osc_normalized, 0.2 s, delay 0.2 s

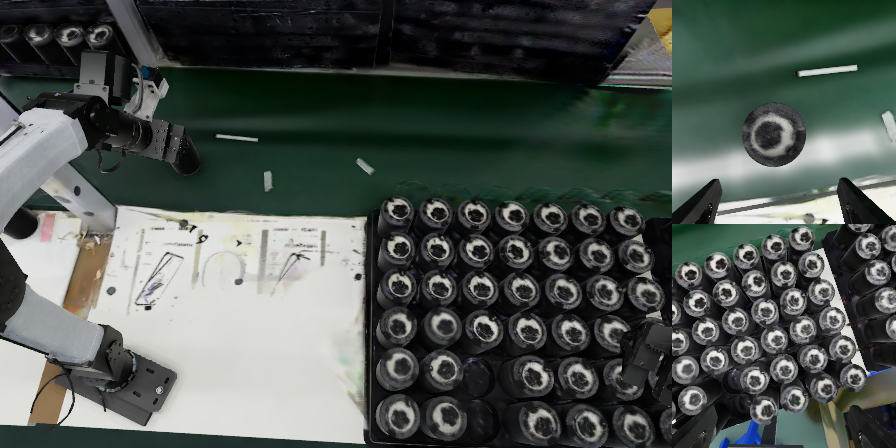R 272 -371 306, 49 0 -87, 1 -100 0, 95. L 386 432 122, 45 9 -89, 16 -99 -2, 84. Camera 70 -52 801, 38 16 -91, 38 -92 0

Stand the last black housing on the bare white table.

[0.000, 0.000, 0.000, 0.000, 0.000, 0.000, -1.00, 0.015, 0.022, -0.016, 0.007, 0.002, 0.003, -0.77]
